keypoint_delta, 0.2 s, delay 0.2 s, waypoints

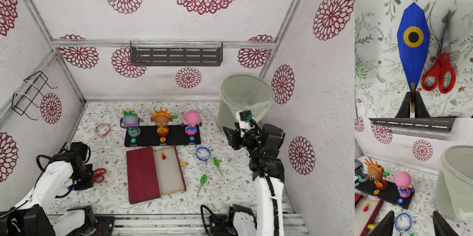R 223 577 434, -37 32 87, 92 -1 39, 52. L -391 820 294, -4 100 4, -23 -5 97, 5. Camera 887, 1 77 64, 100 -1 0

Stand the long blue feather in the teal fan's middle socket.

R500500500503501501495501498 L523450505472492517465496526
